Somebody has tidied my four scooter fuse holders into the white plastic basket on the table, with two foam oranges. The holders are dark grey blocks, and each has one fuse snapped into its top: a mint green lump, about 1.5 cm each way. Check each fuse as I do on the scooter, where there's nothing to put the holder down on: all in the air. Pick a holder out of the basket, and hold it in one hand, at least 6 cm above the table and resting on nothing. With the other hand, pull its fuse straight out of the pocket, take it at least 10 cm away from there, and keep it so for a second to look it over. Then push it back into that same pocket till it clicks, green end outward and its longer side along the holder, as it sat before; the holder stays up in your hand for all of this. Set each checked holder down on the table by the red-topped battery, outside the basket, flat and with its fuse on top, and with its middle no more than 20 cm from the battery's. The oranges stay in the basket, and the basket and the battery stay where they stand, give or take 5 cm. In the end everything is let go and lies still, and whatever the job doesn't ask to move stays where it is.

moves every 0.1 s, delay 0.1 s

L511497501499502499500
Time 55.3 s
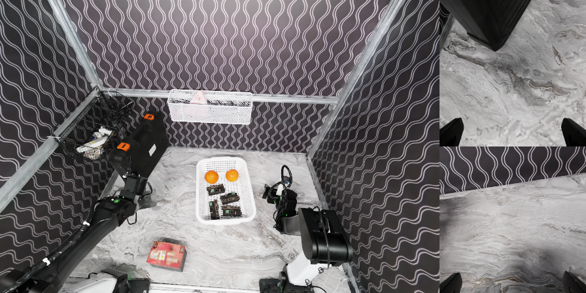C547 R572702370506539592598513488094 L417684345477580556596510525094

L522494501497504497500
L545488500494508494500
L562481499492509491500
L574481492488510490495
L576485485484508490495
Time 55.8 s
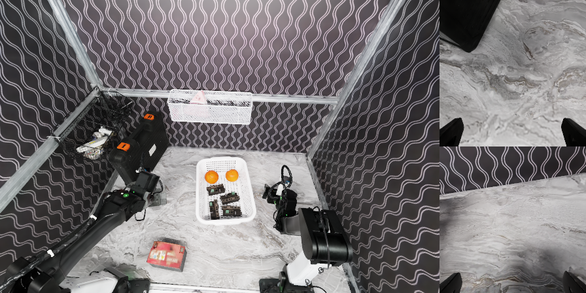C547 R572702370506539592598513488094 L440678346493584554600503509090

L574492478480506492482
L573496474478504493484
L572502472476501495476
L571506472474499497484
L564514476473495499486
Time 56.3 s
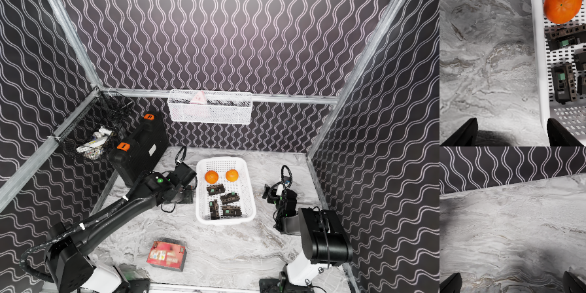C547 R572702370506539592598513488094 L471675341505593535600495498059

L556521479473493501493
L542526483475490503500
L533528486477489505500
L521526489480489505500
L513524491483490505500
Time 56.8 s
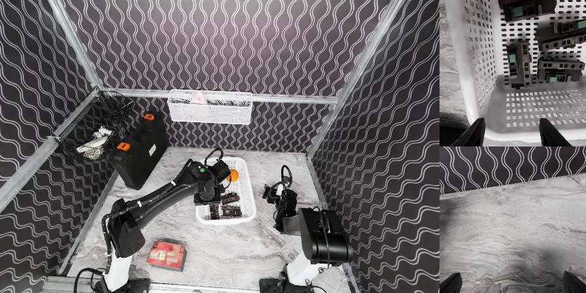C547 R572702370506539592598513488094 L494684340504599511600495507052

L504518490486492505500
L501513491489494505500
L497508491492495505500
L494505491494497504500
L493503491495498504500
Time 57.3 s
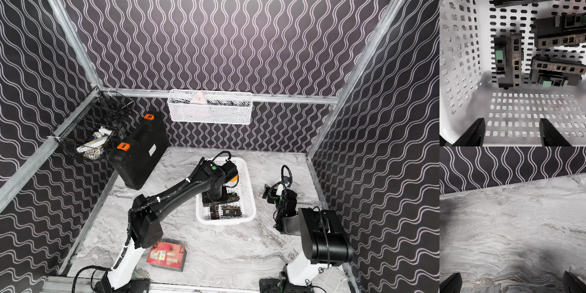C547 R572702370506539592598513488094 L498689340502600503599497513052

L493503492495498504500
L492503492495498504500
L493502492495498504500
L494503494496499504500
L496502496498499503500
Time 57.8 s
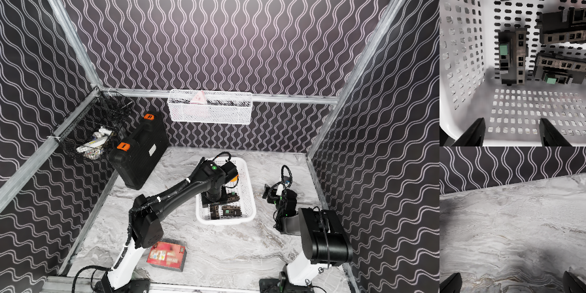C547 R572702370506539592598513488094 L497689338500600500599500515052

L497502498
hold
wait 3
L501508503
L502515506
L503525508
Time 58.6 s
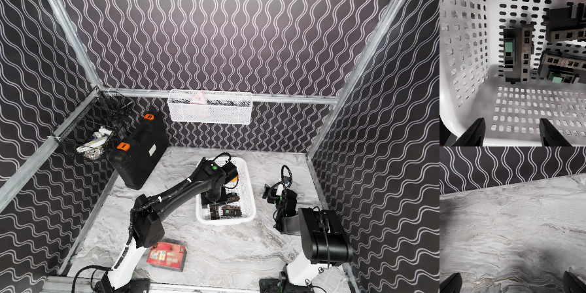C547 R572702370506539592598513488094 L496691338498600498599502515052

L503534508
L503538507
L504537507
L505535508502500497500
L506533508503500497500
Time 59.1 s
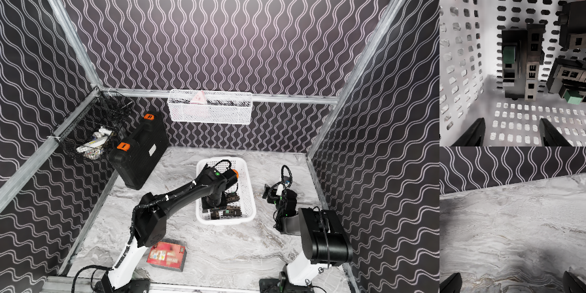C547 R572702370506539592598513488094 L496705338496600497599504515052

L505531508503500497500
L505529508503500497500
L506525508502500497500
L506523509502500498500
L504522508
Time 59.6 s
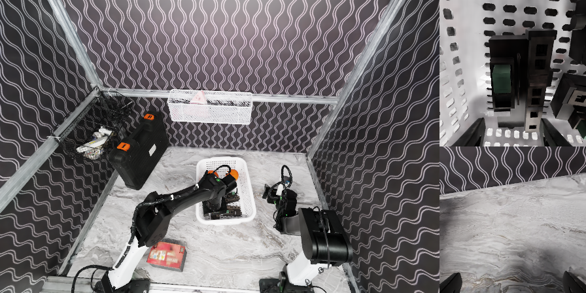C547 R572702370506539592598513488094 L497713339498600498599502515052

L501519505
L500509504
L500502504
L500501504
L499501504
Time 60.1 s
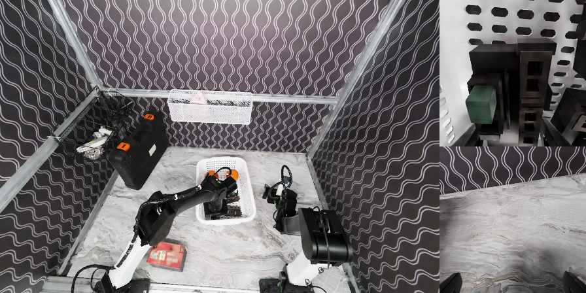C547 R572702370506539592598513488094 L497716339498600498599502515052

L500501503
L499501503
L500501504
L499501503
L500500503
L500500503
L500499503
L500499502
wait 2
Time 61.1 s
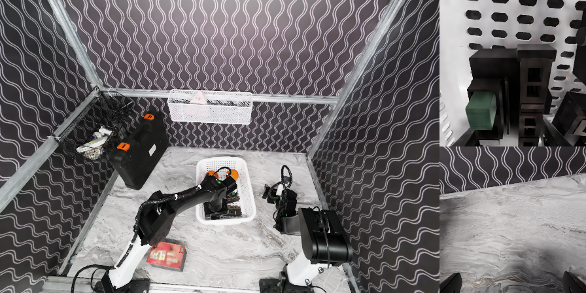C547 R572702370506539592598513488094 L497717340498600498599502516052

hold
hold
L500499500500500500460
L500499500500500500460
L500499500500500500460
L499499499500500500460
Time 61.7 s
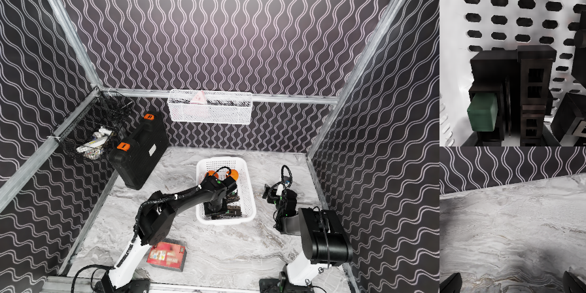C547 R572702370506539592598513488094 L498717340498600499599502516041

L499499499500500500460
R497492496502497505500 L500489499
R495485493503494509500 L500478499
R484469484506485518500 L500453499500500498490
R475456478507479525500 L502430500501500497490
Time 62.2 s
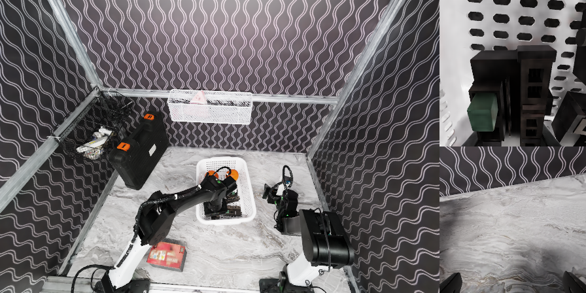C547 R571696368497534594597522495094 L498712340498600498599502516041

R460451472507472529500 L505417495506501485490
R448453469504466531500 L504413488509502474490
R439459465500461530500 L502423479511505465490
R435462462497459529500 L511436482514507459490
R433461459495457526494 L519449485518510455490
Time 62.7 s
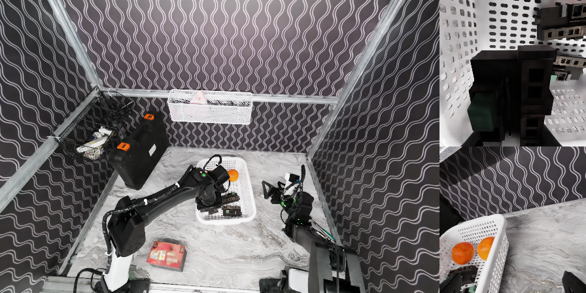C547 R556678360457517589582549530094 L494688334522597507596477514041

R433457458494457524494 L525453487520513453490
R433453457494456520493 L528448489524515451490
R433453454493455518500 L530438492528517450490
R438456452492456514495 L530431491532519450490
R442460450491457511500 L528427490534520451490
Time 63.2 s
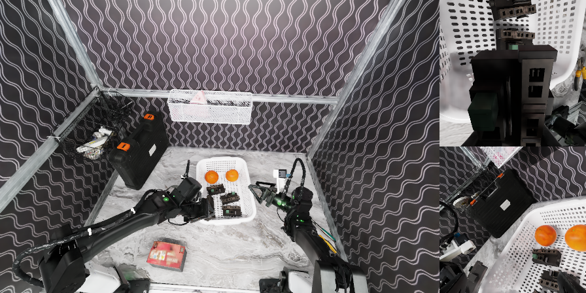C547 R529660346413504549538568562083 L493679324569570519572431492041

R449463451491460508500 L525427488535521454490
R455466452491463506500 L522426486535521457490
R463472457491468504500 L518427485534520461490
R469476461492472503500 L514429483534519465490
R476482468492477501500 L509434482531517470490
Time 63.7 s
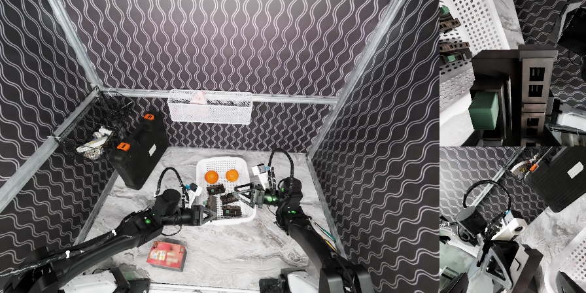C547 R512648331400499508505575566082 L497667319593532519537415462041

R481485474494481500500 L506439481529515473490
R486487481496485500500 L504446482526513477490
R489491485496488500500 L502452483523511481490
R494495491496492500500 L501459487519509485490
R497496494498496500500 L501464490515507488490
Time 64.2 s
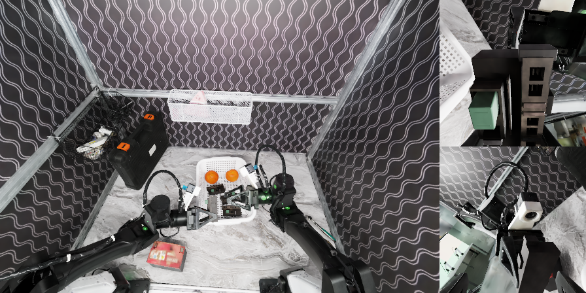C547 R507645325400498492494578562082 L497659316598513514518418446041

R499494497 L501469492513506490490
R499495497 L501474492511505492490
R499495497 L501476493510504493490
R499494497 L501477493509504493490
R499495498 L500479494508504494490
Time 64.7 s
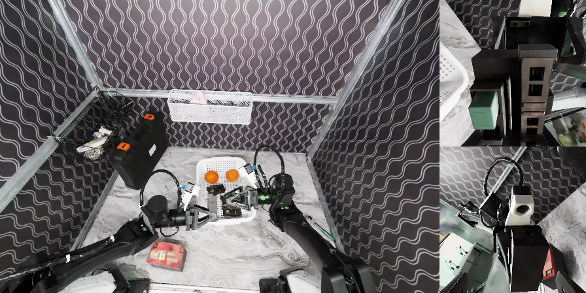C547 R506645324400498492494579561082 L497656315599509512514420442041

R499496498 L500484495506503495490
R500498498 L500490498504501497490
L501494500
L501498501
hold
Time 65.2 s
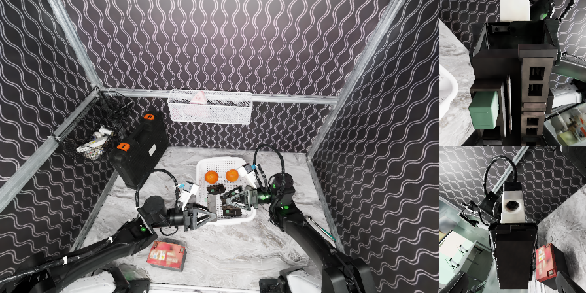C547 R506644324400498491493578562082 L497652314599504510509423437041

hold
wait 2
R492503504499503499500
R484506507499506499500
R476505506500506499500
R474503506502506500500
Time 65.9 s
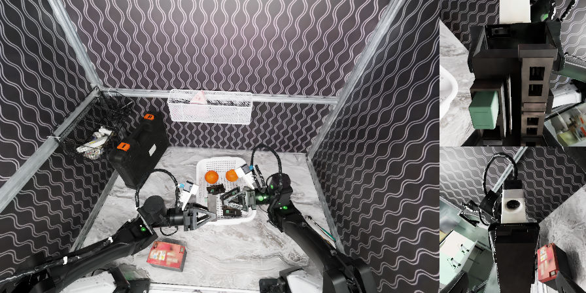C547 R502645323400499490493579561082 L497652314599504510509423437040

R475502506502505500500
R476502506501504500500
R481503504501502500500
R486503502501500500500
R492502503
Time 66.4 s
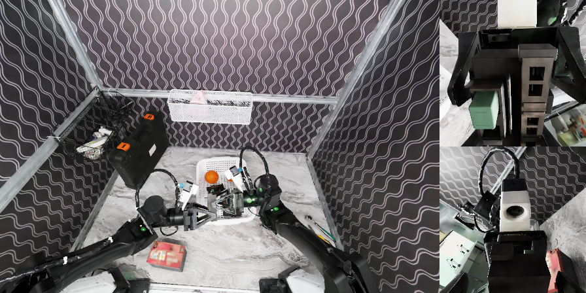C547 R494645321401499489493579561082 L497652314599504510509423437040

R496502505
R498502506
R498502506
R498502506
R498502506
R498501505
R499500504
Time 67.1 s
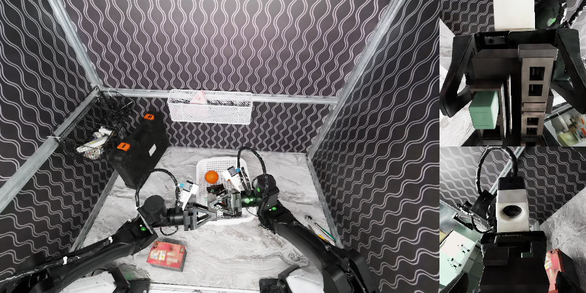C547 R493646322401499490493579561082 L497652314599504510509423437040

R499498502
hold
hold
hold
hold
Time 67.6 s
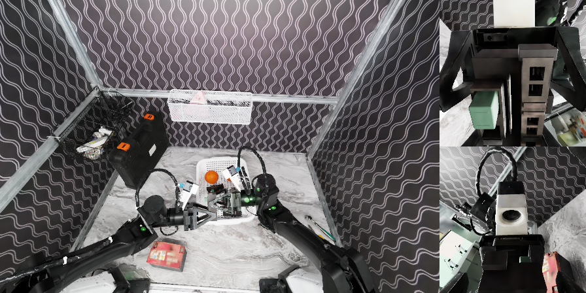C547 R493645322400499490493578562082 L497652314599504510509423437040

R500501499499500500460
R500501500499500500460
R500501500499500499460
R500501499499499499460
R500501499499499499460
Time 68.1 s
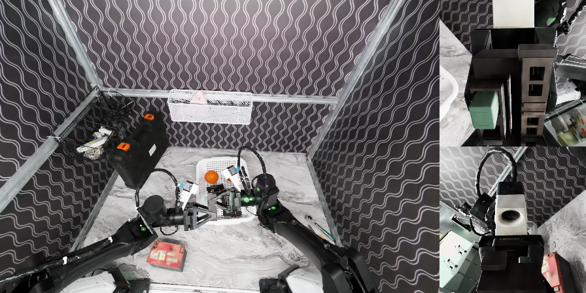C547 R493645322400499491493578563042 L497651314599504510509423437040

R500501499499499499460
R501501499499500499460
L500501500500501500516
L500501499500501500516
L500502499500501500515
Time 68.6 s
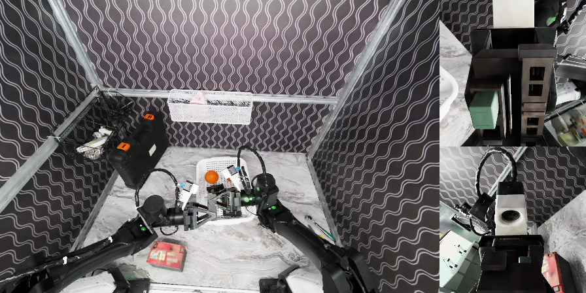C547 R493645322400500491494579562042 L497651314599504510509423437054

hold
R501498499
R501497499
R501497499 L494502499499500501513
R500497499 L487502498499500501513
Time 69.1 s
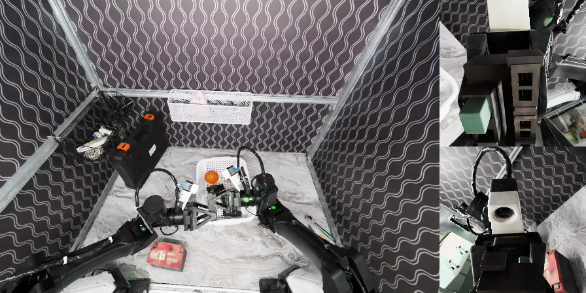C547 R493646322400500491495579561042 L497651314599503510509423437064

R500498500 L481500500499500501506
L477500501
L481500508
L485501514497502503500
L491499517497502502500
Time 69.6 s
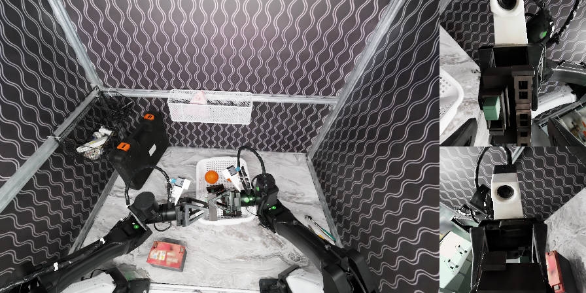C547 R493645322400500491494578562042 L490648320599502513510424436067

L496494519498503501500
L500496511498503501474
L501498505498503501474
L501501499498502501487
L500503499498502501500
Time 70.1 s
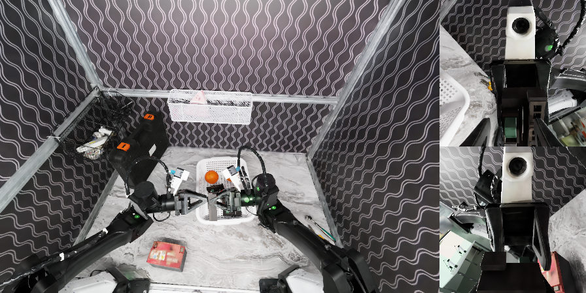C547 R493645322400499491494578562042 L490645324599502512509424436042

L500504500498501502500
L500503500498501502500
L499502500
L499502500
L499502500
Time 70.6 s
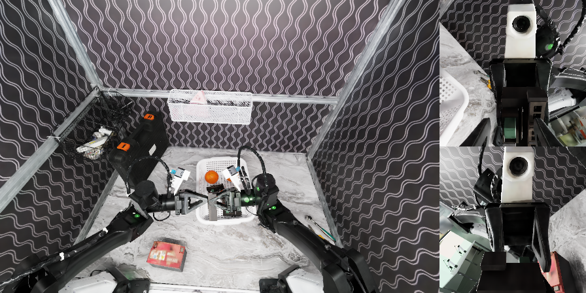C547 R493645322400499491494578562042 L490646324599503511509422438042

hold
hold
hold
hold
L500499500500500499460
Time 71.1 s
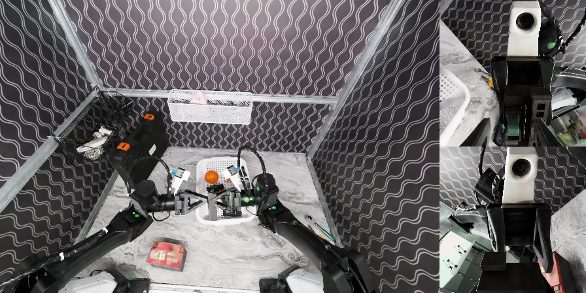C547 R493645322400499491494578562042 L490646324599504510510422438031

L500499500500500499460
L500499500500500499480
L500499500500500499491
L500499500500500499491
L500499500500500499491
hold
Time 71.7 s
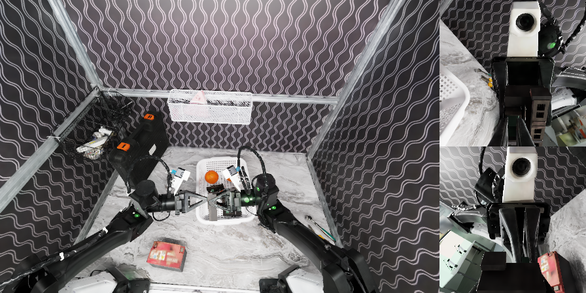C547 R493645322400499491494578562042 L490646324599504510510422438009

hold
hold
hold
R502501502 L497500502
R504501504499502500490 L495499503501498500491
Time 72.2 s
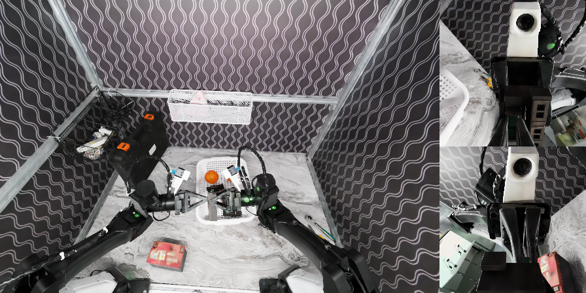C547 R493645322400499491494578563042 L490646324599504510509422438009

R506500507499503500490 L492499504
R507500509499504500490 L489498506501496500491
R510499512499506500490 L485497507501495499491
R512499515500508500490 L482497509501494499491
R516498518500509500490 L478496510501492499491
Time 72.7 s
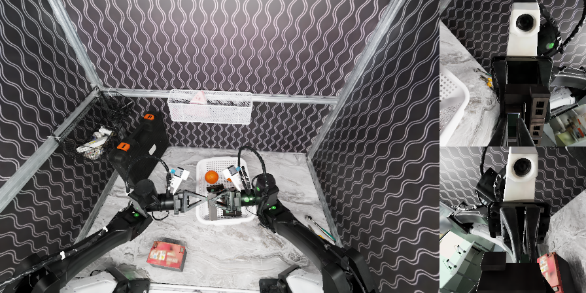C547 R494645324400499494496578563042 L487646327599502513510423437010

R514495515501508501490 L482498505500494500491
R510494510501506501490 L479504507498493501491
R507493505502504501490 L475507510497492502491
R504492502502503501490 L468509514496490502491
R504492501502502501490 L464510515495489502491
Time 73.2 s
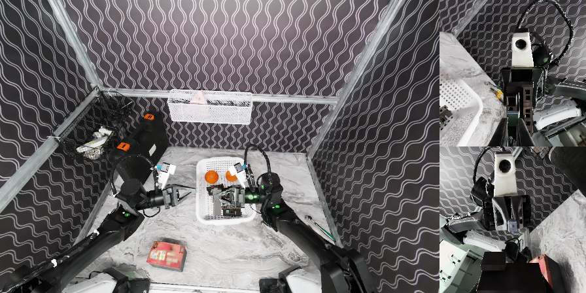C547 R497646328400500499499579562042 L477643332597500525516425436010

R504492501502502501490 L464511514494490502491
R504492501502502501490 L467512512493491502491
R503493500 L476512507493494502491
R502494500 L483513504493496502491
R501497500 L492512499493498501491
